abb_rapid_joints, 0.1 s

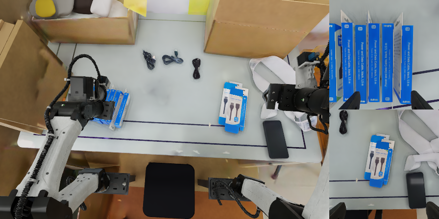R joints -13 77 98 -84 -6 -11, 277 -314 315, 46 -1 -89, -2 -100 0, 94. L joints 2 72 52 -47 5 11, 282 261 131, 40 -7 -92, -17 -99 0, 61. Camera 45 20 817, 33 1 -94, 5 -100 0
T_ROB_R: MoveAbsJ [-13.4,77.3,98.2,-83.6,-5.8,-10.8], vmax, fine, tool0;
T_ROB_R: g_MoveTo 94.0;
T_ROB_L: MoveAbsJ [2.0,71.5,51.6,-47.0,4.6,10.7], vmax, fine, tool0;
T_ROB_L: g_MoveTo 60.5;

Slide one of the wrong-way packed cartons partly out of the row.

T_ROB_L: MoveAbsJ [-0.3,82.1,60.1,-52.2,2.8,8.5], vmax, fine, tool0;
T_ROB_L: g_MoveTo 17.6;
